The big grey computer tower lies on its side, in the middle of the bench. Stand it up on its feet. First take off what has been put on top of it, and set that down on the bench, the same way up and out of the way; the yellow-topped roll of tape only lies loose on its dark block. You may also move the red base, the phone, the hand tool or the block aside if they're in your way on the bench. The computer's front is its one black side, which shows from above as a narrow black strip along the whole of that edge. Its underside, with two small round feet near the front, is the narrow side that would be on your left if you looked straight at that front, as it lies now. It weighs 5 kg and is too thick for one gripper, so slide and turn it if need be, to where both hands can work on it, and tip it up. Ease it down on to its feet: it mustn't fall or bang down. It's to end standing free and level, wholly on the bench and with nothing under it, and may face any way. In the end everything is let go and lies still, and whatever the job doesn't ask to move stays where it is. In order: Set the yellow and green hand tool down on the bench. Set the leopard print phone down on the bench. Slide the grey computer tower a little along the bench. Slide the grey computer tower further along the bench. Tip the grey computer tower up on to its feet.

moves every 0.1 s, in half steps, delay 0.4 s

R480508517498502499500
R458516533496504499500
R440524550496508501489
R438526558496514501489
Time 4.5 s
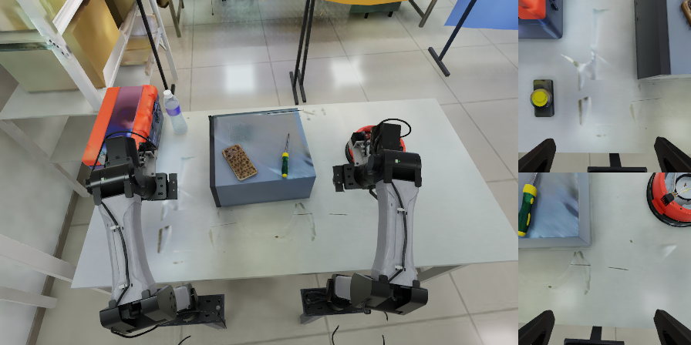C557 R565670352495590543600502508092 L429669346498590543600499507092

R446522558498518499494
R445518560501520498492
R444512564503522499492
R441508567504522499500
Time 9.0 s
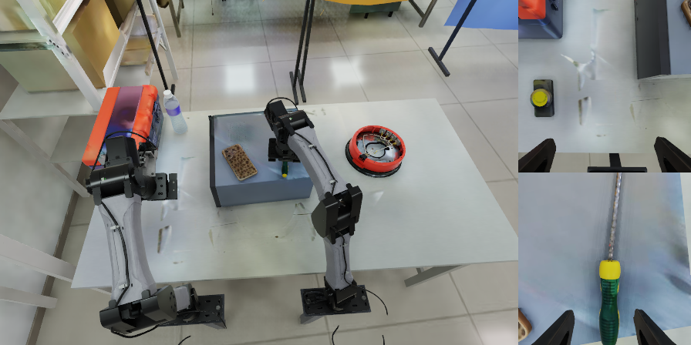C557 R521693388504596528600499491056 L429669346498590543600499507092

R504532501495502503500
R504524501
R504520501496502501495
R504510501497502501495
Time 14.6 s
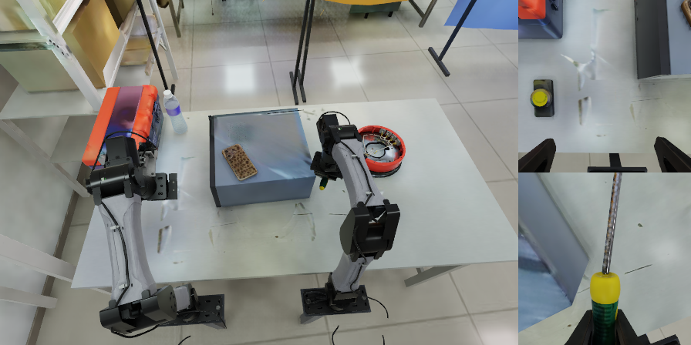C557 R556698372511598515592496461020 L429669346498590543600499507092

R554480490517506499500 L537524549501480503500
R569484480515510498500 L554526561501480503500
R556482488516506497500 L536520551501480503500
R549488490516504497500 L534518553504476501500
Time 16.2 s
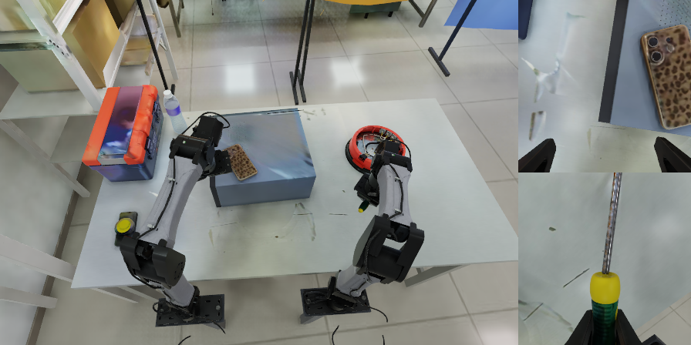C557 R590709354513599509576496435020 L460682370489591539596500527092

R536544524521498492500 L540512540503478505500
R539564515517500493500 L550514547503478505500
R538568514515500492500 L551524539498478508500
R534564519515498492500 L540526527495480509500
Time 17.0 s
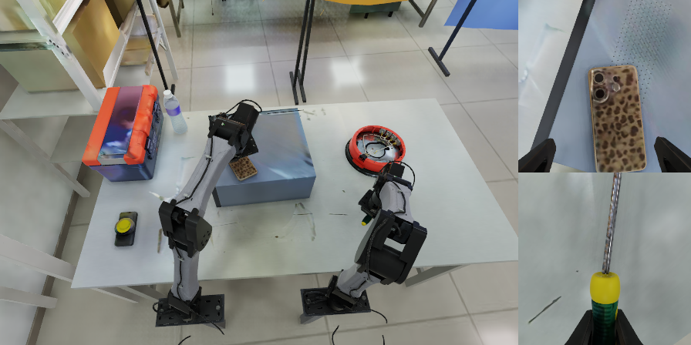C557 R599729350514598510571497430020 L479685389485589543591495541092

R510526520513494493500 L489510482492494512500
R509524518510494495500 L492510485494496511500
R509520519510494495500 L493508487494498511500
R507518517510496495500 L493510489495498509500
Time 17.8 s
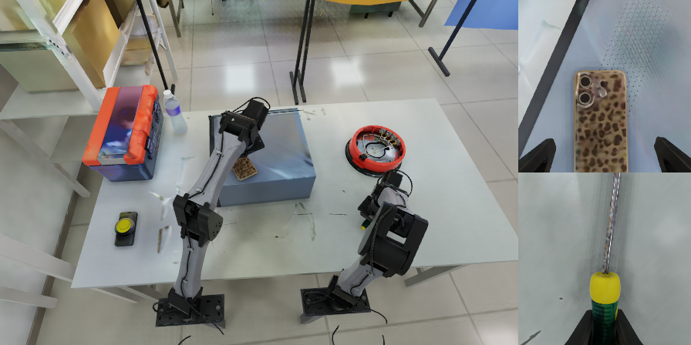C557 R602738351516598512571497429020 L482686392482589542588495547092

R506506514509496497500 L493510487493498510500
R504506514509494497500 L493510487493498510500
R503504511508494496500 L495510490495498509500
R503504511508494496500 L493512489495498509500
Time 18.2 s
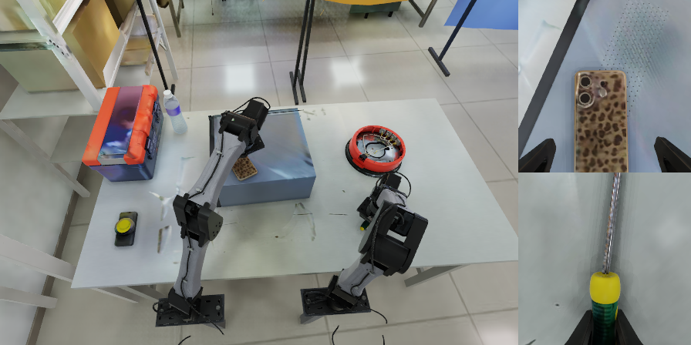C557 R602741351516598513571498429020 L482686392482589542588495547092

R503504511508494496500 L493512489495498509500
R503504511508494496500 L493514487493498510500
R503504511508494496500 L493510487495498509500
R503504511508494496500 L493510487495498509500
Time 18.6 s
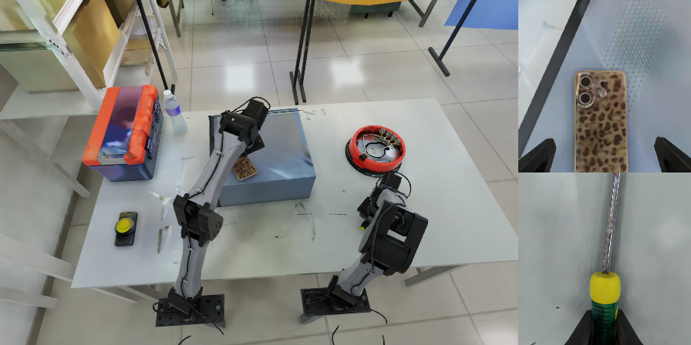C557 R602741351516598513571498429020 L482686392482589542588495547092

R503504511508496496500 L493510487495498509500
R503502511507496498500 L493510487495498509500
R501500509505496497500 L493510487495498509500
R502500507 L495508490495500509500
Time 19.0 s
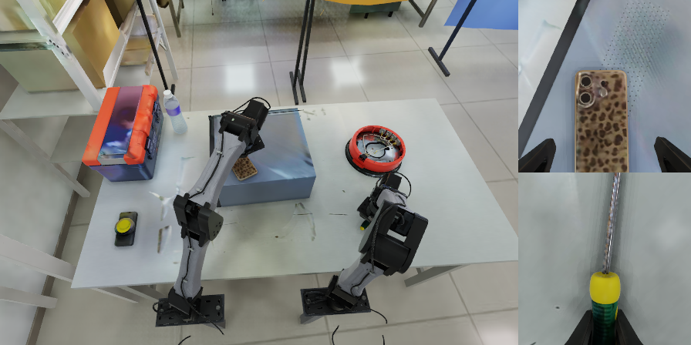C557 R602741351516598514571498429020 L482686392482589542588496547092

R502500507 L494504492496500507500
R502498507 L494504494
R502498507 L495502496
R502498507 L497502497
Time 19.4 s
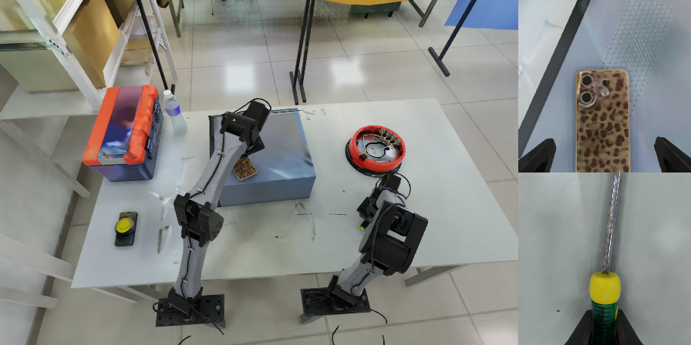C557 R602741352517597515571499430020 L482687391480589541588497548092

R502498507 L497502497
R502498507
R501498504
hold
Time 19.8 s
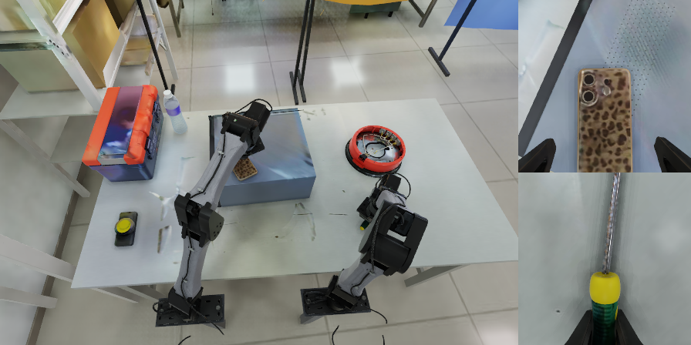C557 R602742352517597515572499430020 L481687391479589541588499548092

hold
hold
hold
hold
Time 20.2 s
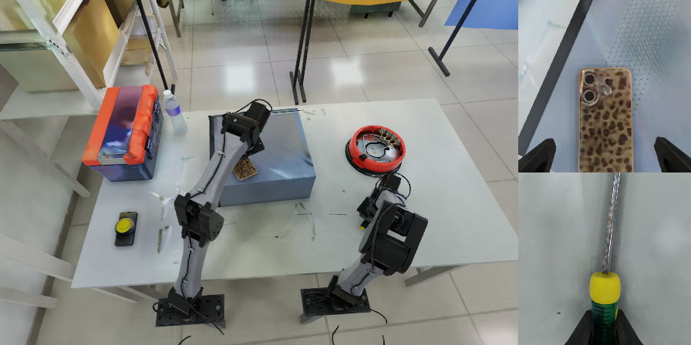C557 R602742352517597516572499431020 L481687391479589541588499548092

hold
hold
hold
hold
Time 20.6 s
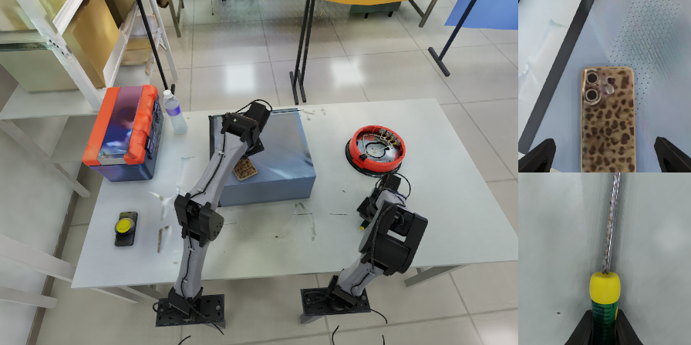C557 R602742352517597516572499431020 L481687390478589540588500548092

hold
hold
R499498502500500500536 L498514506
R499498502500500500536 L494528513
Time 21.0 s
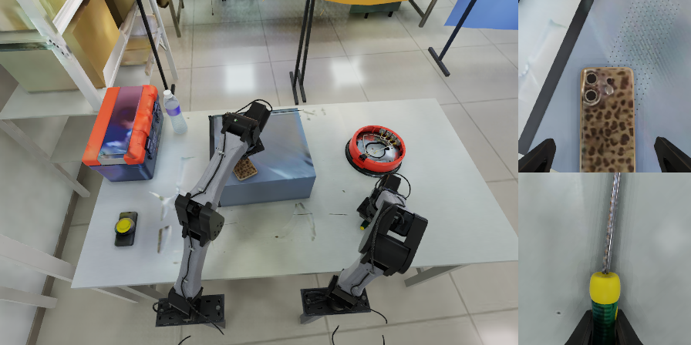C557 R602742352518597516572499431020 L481687390478589540588500548092

R500498500500500500521 L488546517500498500500
L488550525
R501492498 L490534531510498495500
R500484500 L490516531515498492500
R500464500 L489498528518498491500
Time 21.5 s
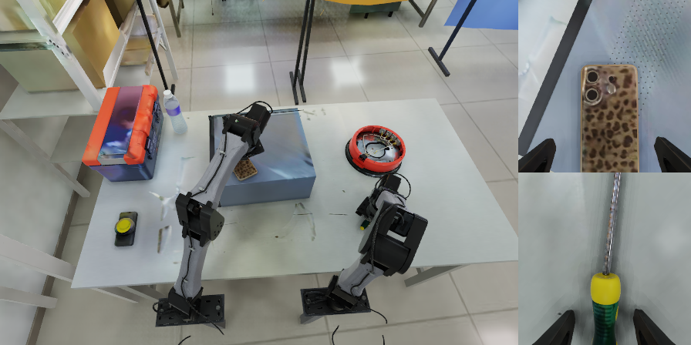C557 R602741353518597517572499431055 L481691390476590537588504548092

R500444500 L487502521513498492500
R495422503 L486502517510498495495
R491412508 L488504513508498496495
R491432503 L487502508506498495490
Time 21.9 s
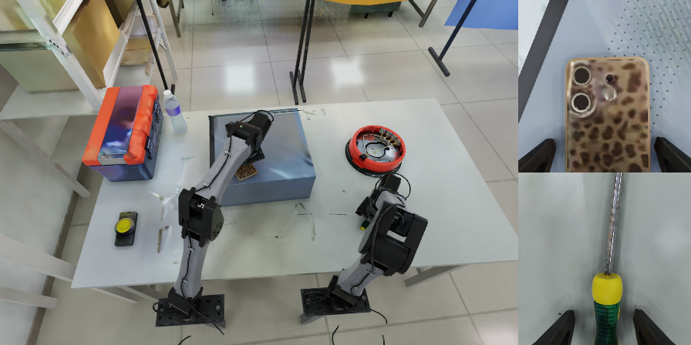C557 R602741353518597517572499431055 L481700391475590535588506548092

R479446502495502503513 L484502505503498497490
R473458498492504504513 L482502503501498498490
R472456502495504503507 L484502499501498498490
R478454504 L484502499501498498490
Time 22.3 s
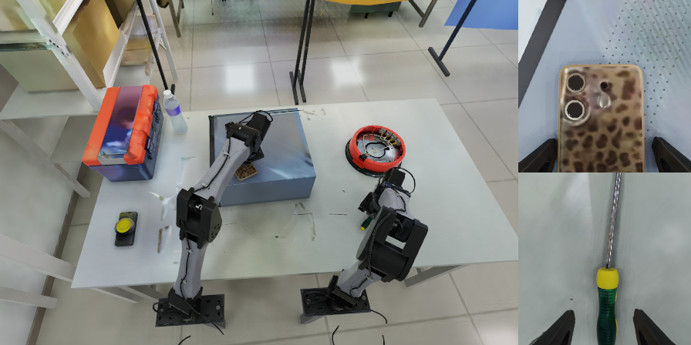C557 R603733354519596520573500431055 L481701393477589539588502548086

R487460502 L484502499501500498490
R489466501498506499508 L484502499501500498495
R491468501498506499508 L484502499501500498495
R488466505 L484502499499498497495
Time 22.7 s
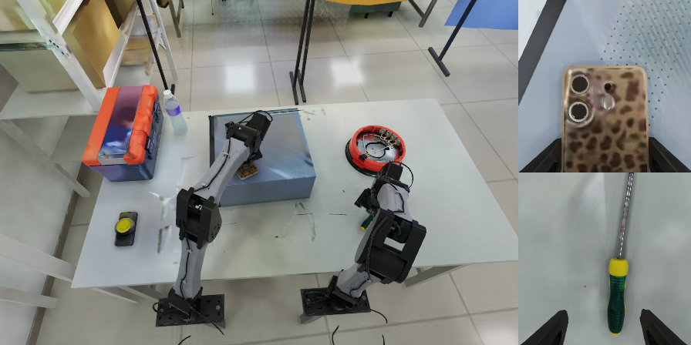C557 R599729355517597518574500432067 L481701394477589539588501548074

R489462507 L484502499499498497505
R489462507 L484502499
R492464504 L484502499
R498470499499506497500 L484502499
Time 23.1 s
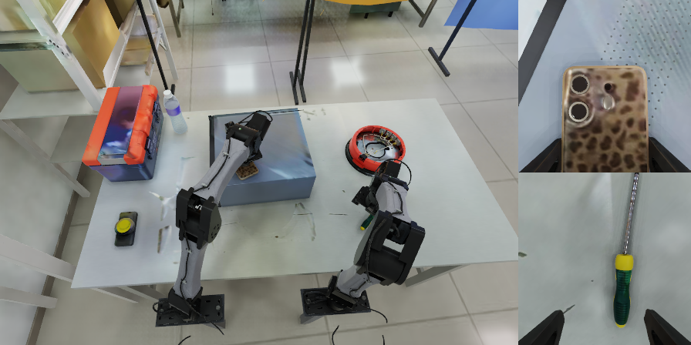C557 R597727355516597518573501432074 L481701394477589540588501548074

R501472498499506497500 L484502499
R503474499499504497500 L484502499
R504474501499504496500 L485502500
R504474501499504496500 L492502498
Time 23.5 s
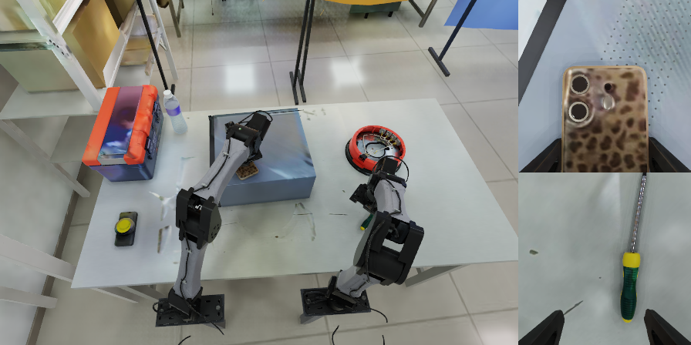C557 R595725357515597518573501432074 L481701394477589540588501548074

R504474501
R504474501499504496500 L503500497
R504474501499504496500 L503502497
R504474501499504496500 L503502497
